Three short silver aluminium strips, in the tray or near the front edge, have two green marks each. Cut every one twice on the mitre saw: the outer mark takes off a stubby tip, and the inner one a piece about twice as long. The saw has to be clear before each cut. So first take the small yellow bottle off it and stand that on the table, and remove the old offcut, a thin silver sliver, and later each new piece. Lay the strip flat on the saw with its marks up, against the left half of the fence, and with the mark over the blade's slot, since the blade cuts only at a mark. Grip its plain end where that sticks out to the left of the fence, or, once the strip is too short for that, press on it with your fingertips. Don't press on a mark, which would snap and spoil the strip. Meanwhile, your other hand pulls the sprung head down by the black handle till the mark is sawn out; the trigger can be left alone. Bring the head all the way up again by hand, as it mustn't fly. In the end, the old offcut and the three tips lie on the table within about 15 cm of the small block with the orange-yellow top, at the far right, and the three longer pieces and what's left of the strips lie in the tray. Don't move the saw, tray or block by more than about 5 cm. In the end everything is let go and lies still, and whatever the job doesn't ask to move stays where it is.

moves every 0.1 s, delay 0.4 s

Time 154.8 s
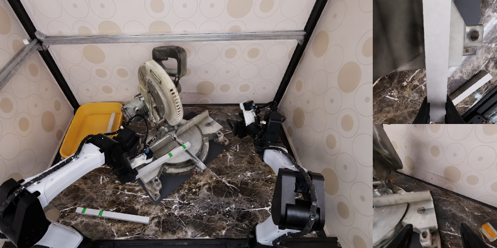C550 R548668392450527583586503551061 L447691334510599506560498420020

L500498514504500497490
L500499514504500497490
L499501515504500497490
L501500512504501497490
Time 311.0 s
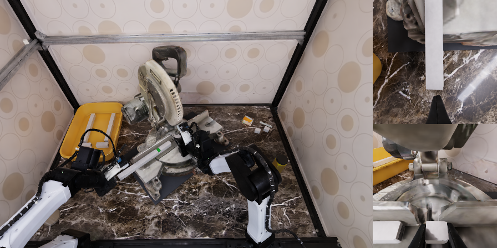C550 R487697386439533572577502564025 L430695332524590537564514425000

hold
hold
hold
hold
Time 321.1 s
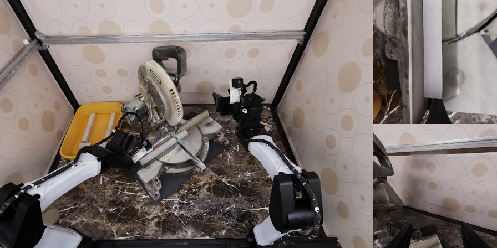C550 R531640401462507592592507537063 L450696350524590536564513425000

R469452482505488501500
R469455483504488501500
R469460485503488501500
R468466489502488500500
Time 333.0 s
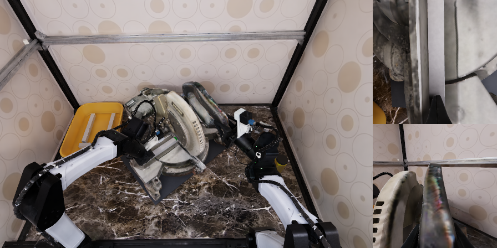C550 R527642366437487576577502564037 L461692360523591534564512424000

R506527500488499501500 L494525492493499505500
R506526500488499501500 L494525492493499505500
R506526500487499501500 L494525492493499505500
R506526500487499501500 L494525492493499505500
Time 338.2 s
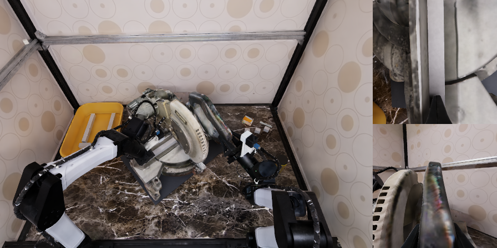C550 R532655360439472574577502564037 L461692360523591534564512424000

R493472515487498493500 L494525491493499505500
R488461521489498494500 L494525492493499505500
R485454525492498496500 L494525492493499505500
R483451528495499498500 L494525491493499505500
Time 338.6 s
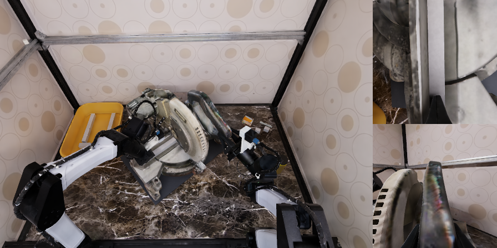C550 R531652361438477575577502564037 L461692360523591534564512424000

R481449531497500499500 L494525491493499505500
R479447534 L494525491493499505500
R478447535500500500500 L494525492493499505500
R478448537 L494525492493499505500
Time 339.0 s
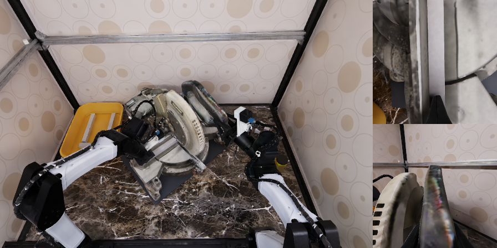C550 R526638368436487576576502565037 L461692360523591534564512424000

R478448537 L494525491493499505500
R478449539502501500500 L494525492493499505500
R478449539503501501500 L494525491493499505500
R479451539504501501500 L494525492493499505500
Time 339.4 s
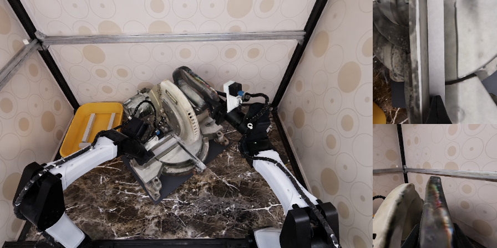C550 R517623379436488576576503565037 L461692360523591534564512424000

R480451538504502501500 L494525492493499505500
R486450532506502501500 L494525492493499505500
R491447525508503502500 L494525492493499505500
R499445515511503503500 L494525491493499505500
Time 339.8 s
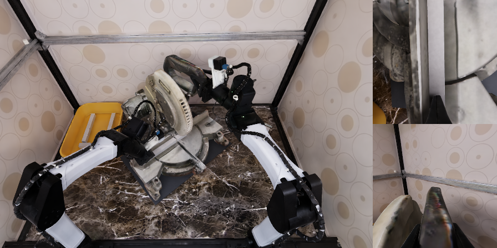C550 R505611394435490575575504566037 L461692360523591534564512424000

R504440508513503504500 L494525491493499505500
R503453504511502503500 L494525492493499505500
R502463501509501502500 L494525491493499505500
R502471499508500502500 L494525491493499505500
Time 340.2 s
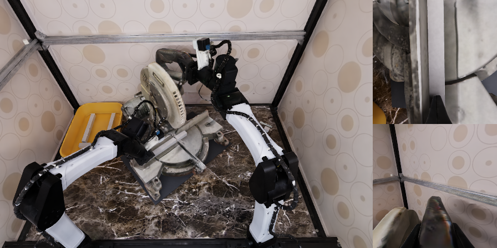C550 R494605407434491575575504566037 L461692360523591534564512424000

R503475497507500501500 L494525491493499505500
R500479498506500501500 L494525491493499505500
R498482500505499501500 L494525491493499505500
R496485501505499501500 L494525492493499505500
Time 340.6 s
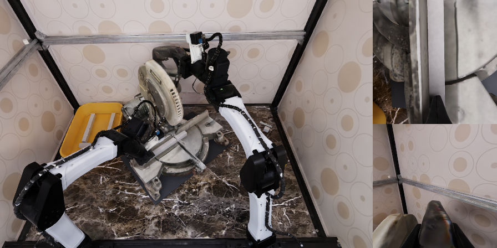C550 R490604412434491575575505566037 L461692360523591534564512424000

R494487502505499501500 L494525492493499505500
R493489504505499501500 L494525491493499505500
R494491505504499501500 L494525491493499505500
R492493507504499501500 L494525491493499505500
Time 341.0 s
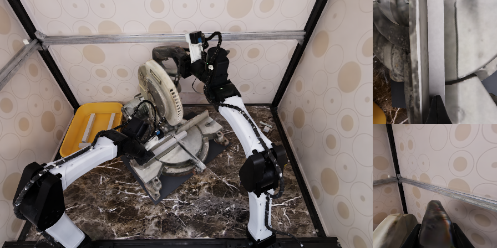C550 R490604412434492575575505566037 L461692360523591534564512424000

R491495508504498501500 L494525491493499505500
R491495508504498501500 L494525491493499505500
R491495508505498502500 L494525491493499505500
R491495508505498502500 L494525491493499505500
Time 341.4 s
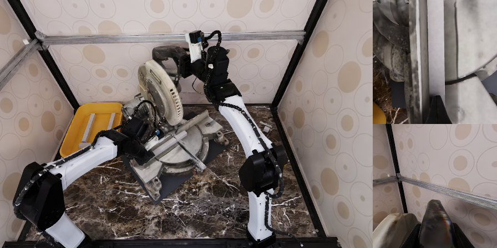C550 R490604412434493575575505566037 L461692360523591534564512424000

R491495508505498502500 L494525491493499505500
R491495508505498502500 L494525491493499505500
R491495508506498503500 L494525491493499505500
R491495508506498503500 L494525491493499505500
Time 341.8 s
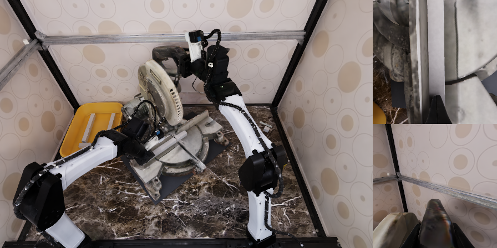C550 R490604412434495575575505566037 L461692360523591534564512424000

R491495508506498503500 L494525491493499505500
R491495508506498503500 L494525491493499505500
R491495508506498503521 L494525491493499505500
R491495508506498503521 L494525491493499505500
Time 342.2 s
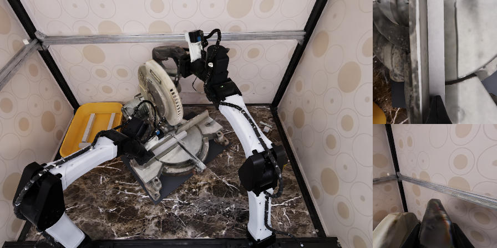C550 R490604412434495575575505566037 L461692360523591534564512424000

R491497506504498502513 L494525491493499505500
R491502503 L494525491493499505500
R493502499 L494525491493499505500
R495500497 L494525491493499505500
R505503489 L494525491493499505500
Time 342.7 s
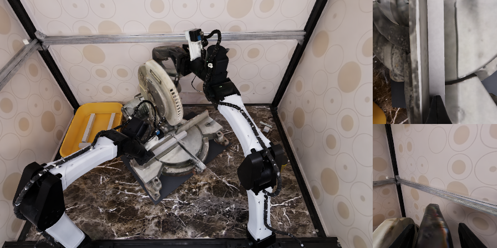C550 R490602414435490576576503565057 L461692360523591534564512424000

R512508483 L494525491493499505500
R517510479 L494525491493499505500
R517496479 L494525491493499505500
R518482477504499502500 L494525491493499505500
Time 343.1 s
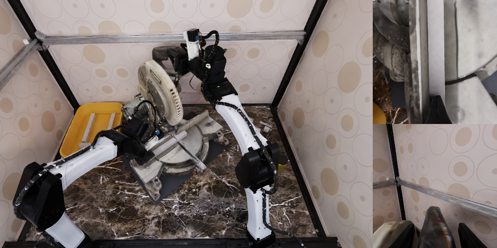C550 R488602415435488575575502566057 L461692360523591534564512424000

R520480478505500502500 L494525492493499505500
R520487480503500501500 L494525491493499505500
R517491483 L493525491493499505500
R515494485 L494525491493499505500
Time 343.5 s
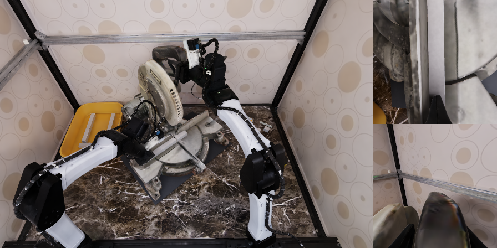C550 R489609412433493574574504567057 L461692360523591534564512424000

R515496485 L494525491493499505500
R515496485 L494525491493499505500
R516494485 L494525491493499505500
R514492486 L494525491493499505500
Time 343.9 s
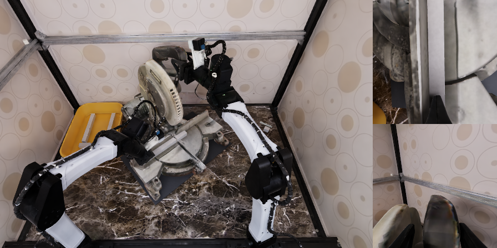C550 R492607408433490574574503567057 L461692360523591534564512424000

R512491489 L494525491493499505500
R510492490 L494525492493499505500
R509494492 L494525491493499505500
R509494492 L494525491493499505500
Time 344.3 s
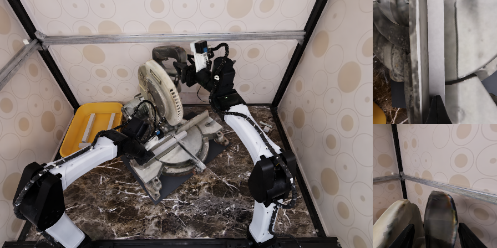C550 R494608406433491574574503567057 L461692360523591534564512424000

R509495492 L494525491493499505500
R508494493 L494525491493499505500
R505496495 L494525491493499505500
R502499498 L494525491493499505500
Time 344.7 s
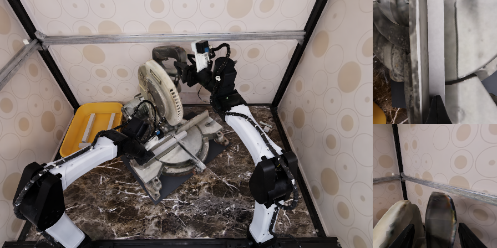C550 R494607405433490574574503567057 L461692360523591534564512424000

R500505501 L493525492493499505500
R499507502 L494525492493499505500
R499506502 L494525491493499505500
R500503502 L494525491493499505500
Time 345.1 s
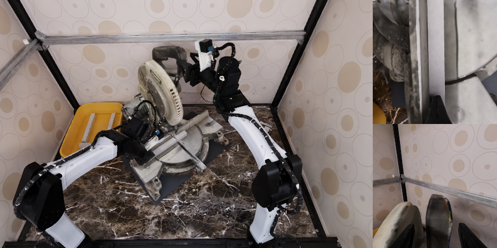C550 R497604403434488574574502567057 L461692360523591534564512424000

R500502502 L494525491493499505500
R500502501 L494525491493499505500
R500502501 L494525491493499505500
R500502501 L494525491493499505500
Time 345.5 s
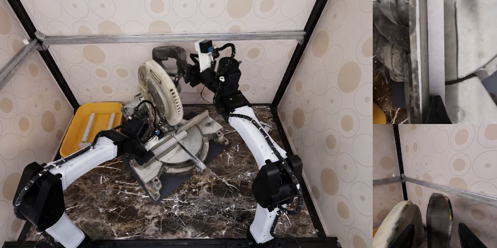C550 R497605403433489574574502567057 L461692360523591534564512424000

R499501501 L494525491493499505500
R500501501 L494525491493499505500
R500501501 L494525491493499505500
L494525491493499505500
L494525491493499505500
L494525491493499505500
L494525491493499505500
R507510493 L494525491493499505500
R514520485 L494525491493499505500
R521528477 L494525491493499505500
R520522474503500500500 L494525491493499505500
R517514473505499501500 L494525491493499505500
R513512475506499500500 L494525491493499505500
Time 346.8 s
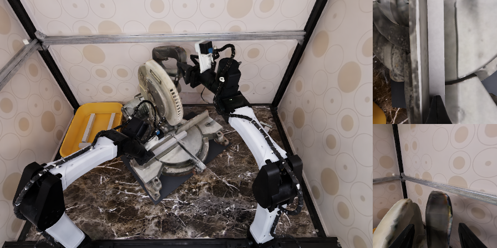C550 R497609403434491574574504567057 L461692360523591534564512424000

R509519480504499499500 L494525491493499505500
R506525486502499497500 L494525491493499505500
R503530489501499496500 L494525491493499505500
R501517492503499496500 L494525491493499505500
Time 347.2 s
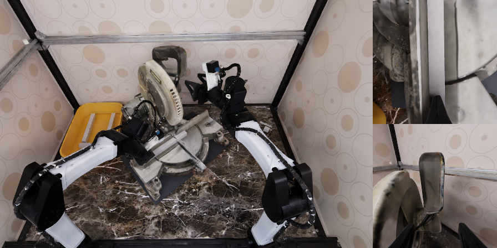C550 R504623397434498575575506566057 L461692360523591534564512424000

R502517491503499496500 L495518493494499504500
R503518491503499495500 L496510494496499503500
R503529490501500494500 L498503495497499502500
R502520492502499495500 L498503495497499502500
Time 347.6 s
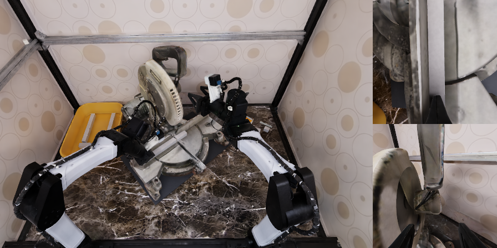C550 R506635393434503575575508565057 L461692360523591534564512424000

R502520492502499495494 L499496496498499501500
R502521493503500495494 L501488498500499500500
R502532492501500494488 L502480499502499498500
R502522493501500496488 L503481501503499498500
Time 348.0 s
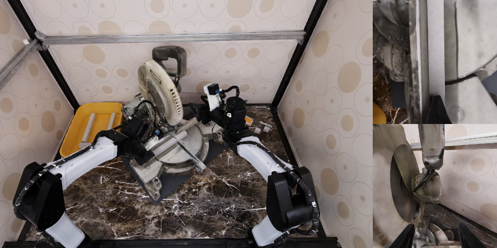C550 R507646391434510575576508565057 L461692360523591534564512424000

R502522495502500495488 L494477493502499498500
R502526496501500495488 L486472485502499497500
R503537495500500494488 L478466478502499497500
R503530497500500495488 L482473482502500498500
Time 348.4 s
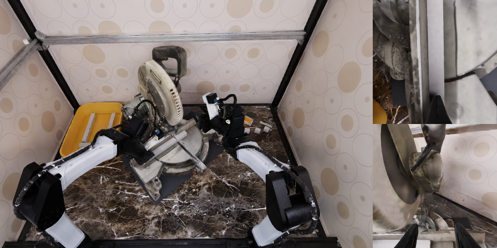C550 R508656389435516574576507565045 L461691359522592533563512424000

R503533499499501494488 L476487477497500499500
R503536499499501494488 L472499472491501500500
R503541498498501493489 L467502467489501500500
R502536499498500494491 L475498472491501499500
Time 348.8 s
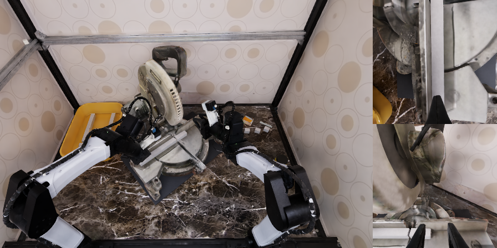C550 R509665387435521573576506565026 L458683357524590536564514425000

R502530499499500495494 L480497474493502499540
R502523499501500496495 L484499476493502499540
R502522499501500496500 L484501477492502499529
R502522500501501496500 L486500478493502499505
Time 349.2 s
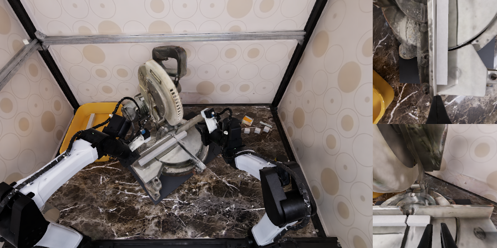C550 R509676385436527572576506565008 L449682351522592532566510425000

R502519500501501496500 L489499481494502498500
R502516500501500496504 L491499482495502498500
R501514500501500497500 L492499484496501498500
R501514499501500497500 L493499484496501498500
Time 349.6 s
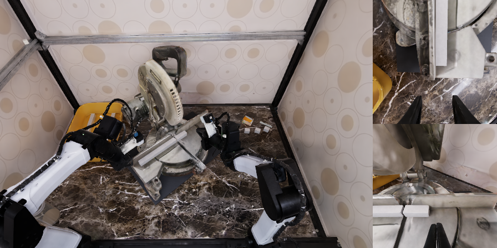C550 R510683385437531571576506564000 L443681347522594527566506425043

R501515499501500497500 L494499485496501498500
R501516499501500497500 L494499486496501498500
R501513500501500497500 L496499488497501498500
R501510500 L498499489498501498500
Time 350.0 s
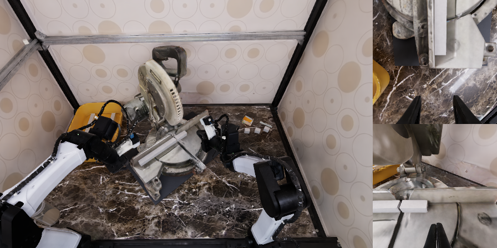C550 R510686385438533571577505564000 L440681344522595523565503424044

R500506500 L500499490498501497500
R500506500 L500499491499501497500
R500506499 L500499492
R500506499 L501498492
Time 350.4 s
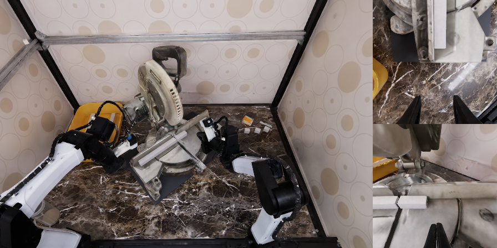C550 R511689384439535571577505564000 L438681342521595521565502424044

R500504499 L501498495
L501499497
L500501498
hold
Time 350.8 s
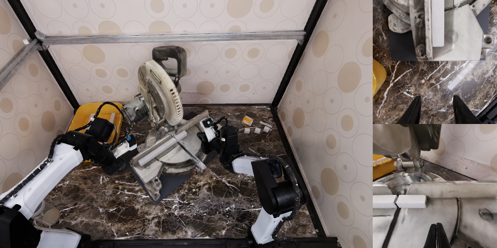C550 R511690384439535571577503564000 L438681341522595520565501424044

hold
hold
hold
R490505511
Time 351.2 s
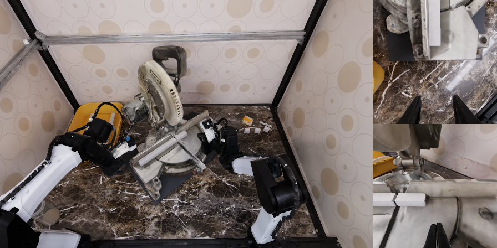C550 R511691384440535572577502564000 L438681340524595520565499424044

R481509522
R483506521
R478499526
R475494530504500502500
R473493526504501503500
R473495513502501503500
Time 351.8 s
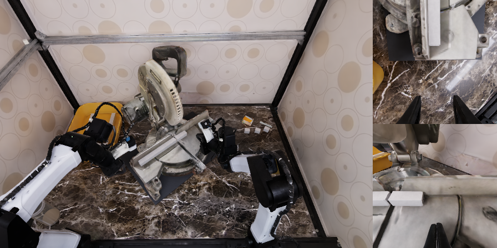C550 R509696387440538571577503564000 L438681340524595520565499424044

R477493499501501503500
R479493494
R479493491
R478494487
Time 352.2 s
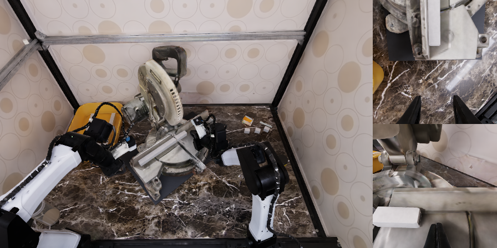C550 R502698394440537571577501564000 L438681340524595520565499424044

R475495482
R474494480
R480494483
R484495484
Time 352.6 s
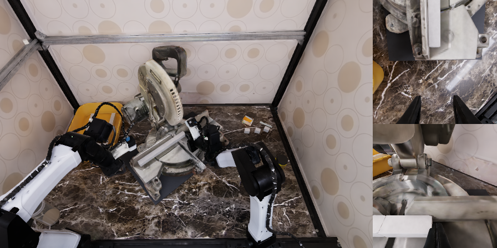C550 R496698392440536571577501564000 L438681340524595520565499424044

R487495486
R488495486
R488495487
R489495488
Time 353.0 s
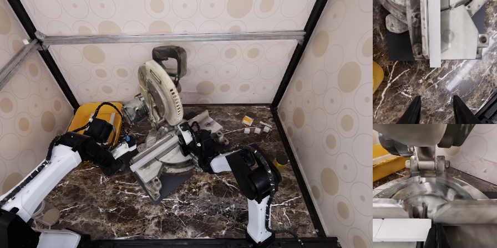C550 R488697387440534572577500564000 L438681340524595520565499424044

R491495489
R490495489
R490495488
R490495488
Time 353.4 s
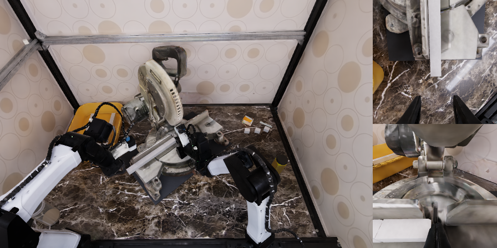C550 R485697384440534573577500563000 L438681340524595520565499424044

R493495490
R495495492
R497495493
R497495494
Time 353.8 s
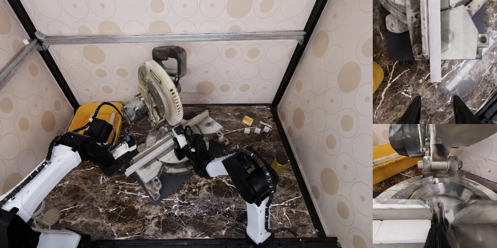C550 R483697382441534573578500563000 L438681340524595520565499424044

R497495495
R498495497
R499495500
R499495501
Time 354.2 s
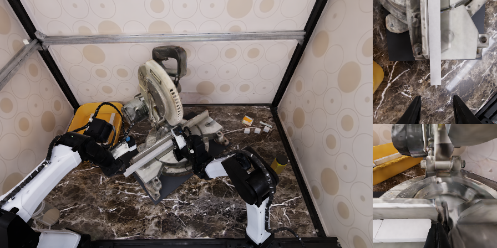C550 R482698381441535573578500563000 L438681340524595520565499424044

R499496501
R499497501
R499497501
R499497501
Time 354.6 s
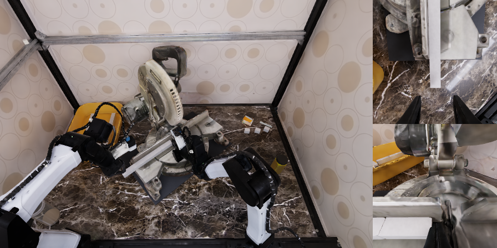C550 R482697380440536572577502563000 L438681340524595520565499424044

R499497501
R499497501
R499497501
R499497501
R499497501
R499497501
R499497501
R500498501
R499498501
R499498501
R500498501
R499498501
R499498501
R499498501 L503513503
R500498501 L505523506
L507528507
L507526509
L507523510
L507521509
L507517508
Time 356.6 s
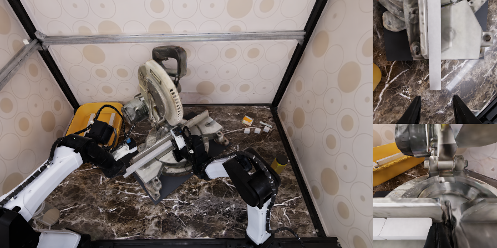C550 R482697380440535572577502563000 L438685340524595519565499424044

L506515506
L505514505
L504514503
L504515503
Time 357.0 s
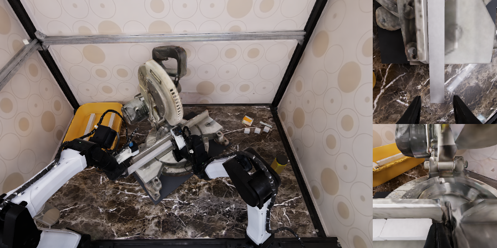C550 R481696380440535572577502563000 L438691341524595520565500424044

L504513503
L504510502
L504507502
L504506501
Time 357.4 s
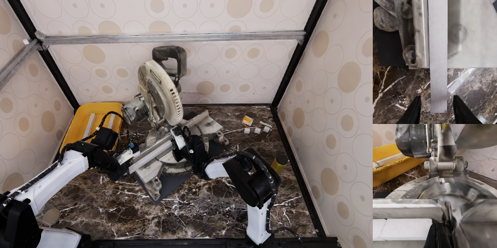C550 R481696380440535572577502563000 L439694342524595521565500424044

L503506500
L503506500
L503506500
L502503500
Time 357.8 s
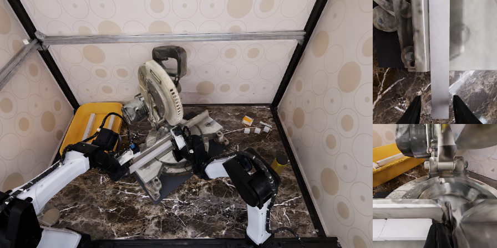C550 R481696380440535572577502563000 L439695342524595521565501424044

L501499500
L500498500499500500460
L500498500500500500460
L500498500500500500478
